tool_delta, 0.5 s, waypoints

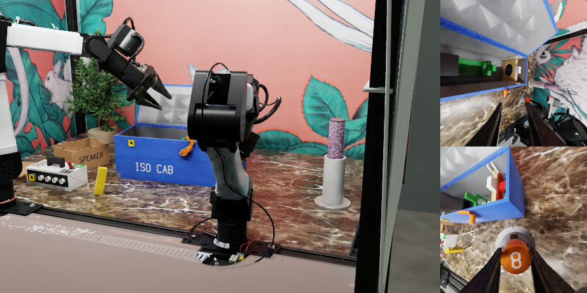R 29 387 1289, -11 71 69, 88 39 -26, 42. L -156 281 1441, 73 65 23, 68 -72 -16, 40. Camera 518, 0 27 96, 100 0 0

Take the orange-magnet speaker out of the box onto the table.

R457588527463470471458 L521465587576502538501
